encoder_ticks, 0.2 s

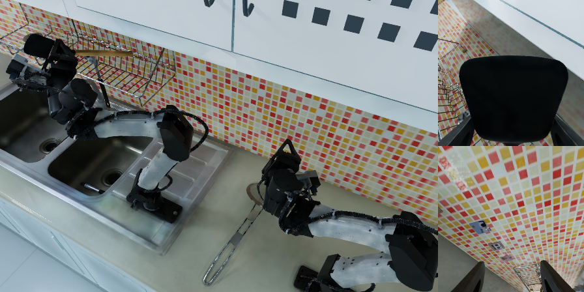R joints 83 63 34 36 68 102, 188 -50 297, 97 26 4, -4 31 -95, 59. L joints 114 57 54 52 59 -99, 38 582 499, 65 66 39, 19 -63 75, 80. Camera -441 -187 994, 59 32 -74, 48 -88 0
2998,2769,2435,2455,2824,3212,59,3344,2701,2663,2640,2720,922,80

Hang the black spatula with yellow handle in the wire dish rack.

2998,2769,2435,2455,2824,3212,60,3349,2728,2645,2840,2677,983,39
